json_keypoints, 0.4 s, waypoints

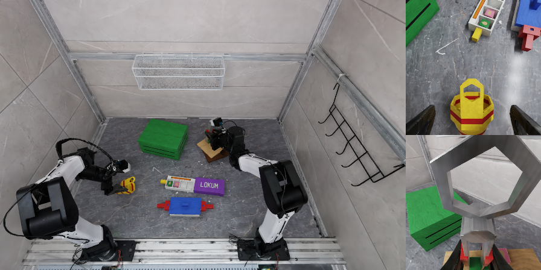R 468 -99 187, 76 60 -23, 62 -78 0, 25. L 261 285 95, 17 -62 -77, -97 -26 0, 88. Camera -138 -54 877, 65 -1 -76, -1 -100 1
{"right": {"points": [376.3, -172.0, 214.7, 453.8, -81.9, 187.0, 481.7, -117.1, 187.0]}, "left": {"points": [240.8, 359.1, 187.5, 208.7, 270.9, 95.3, 313.0, 298.8, 95.6]}}

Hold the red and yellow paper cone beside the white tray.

{"right": {"points": [368.9, -169.8, 269.4, 443.8, -77.8, 242.8, 469.9, -107.6, 242.8]}, "left": {"points": [240.9, 359.1, 187.5, 208.6, 270.7, 95.3, 313.4, 298.8, 95.6]}}
